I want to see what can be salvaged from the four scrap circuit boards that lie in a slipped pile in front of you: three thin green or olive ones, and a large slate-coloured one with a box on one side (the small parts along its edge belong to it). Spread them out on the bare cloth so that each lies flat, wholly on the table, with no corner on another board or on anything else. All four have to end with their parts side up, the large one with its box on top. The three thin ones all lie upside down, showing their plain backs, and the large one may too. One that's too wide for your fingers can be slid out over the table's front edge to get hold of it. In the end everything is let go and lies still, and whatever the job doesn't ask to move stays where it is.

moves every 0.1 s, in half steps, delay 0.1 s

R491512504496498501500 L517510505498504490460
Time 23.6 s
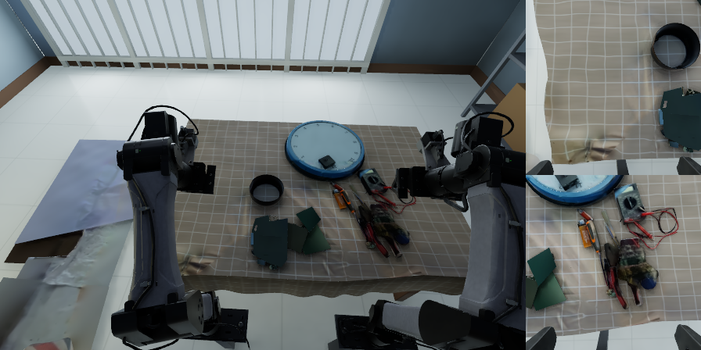C551 R595626342505587550600498492092 L456628347503588547600500494092

R480524510492494502500 L535520511498508480460
R452560524483486506500 L583544528495518454463
R430590535475482507500 L628560545493528428483
R408618548465478507500 L659574559486532411491
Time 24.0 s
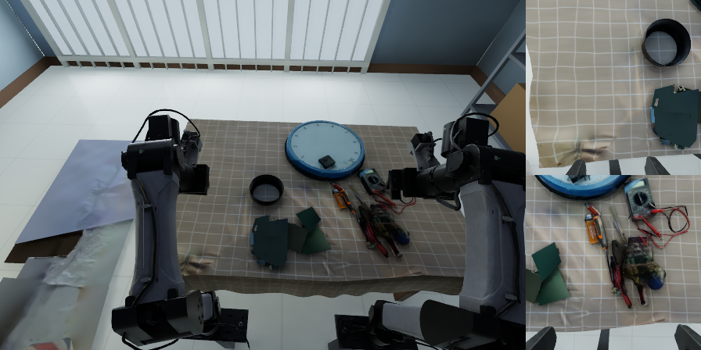C551 R590631343501589545600500499092 L461634349514589543599490491041

R401630555462478506500 L671576566482532404500
R398634560462478504500 L673572566477528401500
R398636558461478500500 L672568562473526399500
R397634556463478498500 L668566559465522403500
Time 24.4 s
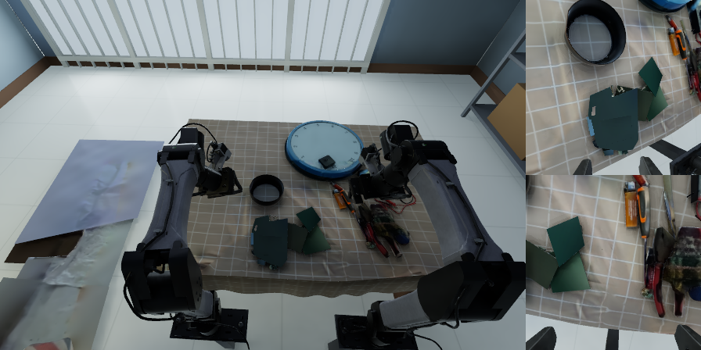C551 R572653351491597523599506516092 L484651357554580525584448483036

R395634555462476494500 L665566556460522406500
R397628554463476491500 L644560546459518421500
R398618558467476489500 L623554534460514435500
R414598549473480489500 L588524519474508452500
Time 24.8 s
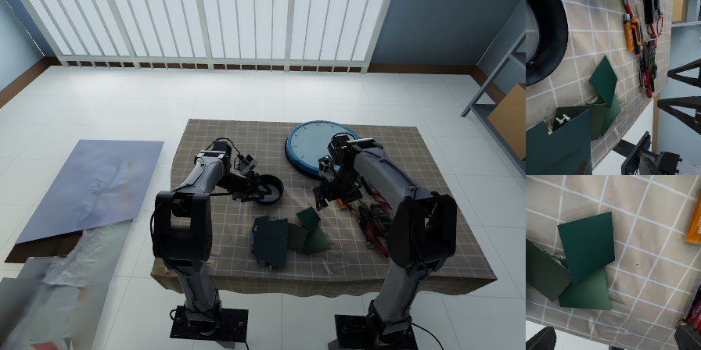C551 R554677360492600498595508530092 L506668365582558502557419492036

R434584534475482489500 L561500510484504464500
R466554511481490490500 L540480504492502473500
R487532497486496491500 L527482501494502481500
R502514481488498492500 L519488494493502485500
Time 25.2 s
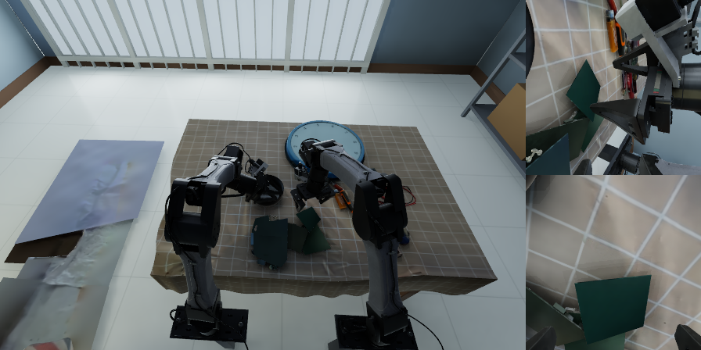C551 R542692369495599489592509538092 L514671368588547497547412496036

R507508482491498494500 L514492491491502488500
R507506482491498494500 L514494489489502488500
R507506482491500494500 L512492489491504488500
R505506483491500494500 L512492487492504489500
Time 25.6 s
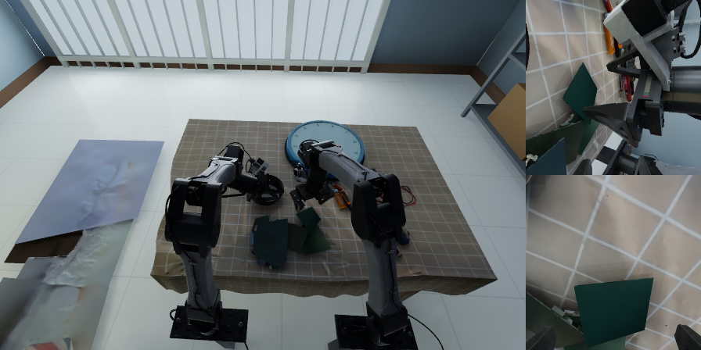C551 R542693369495599489592509538092 L515671368589545498545411497036

R505506483491500494500 L510494490492504491500
R505506483491498494500 L506498491492502493500
R507506482491498494500 L503500493495502497500
R505506483491500494500
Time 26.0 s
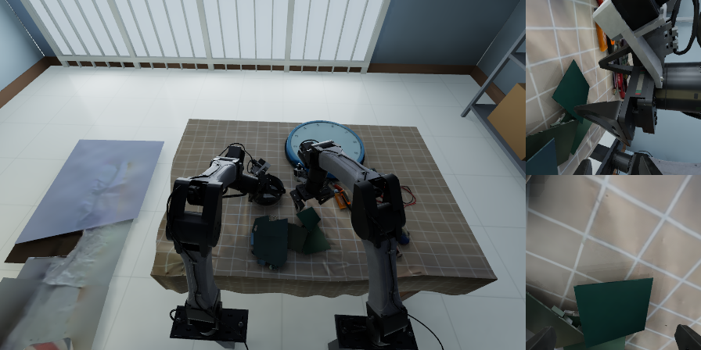C551 R542693368496599488592508538092 L517670367591541496541409498036

R505504483491500494500
R503500487493500497500
R503496493
R502496498
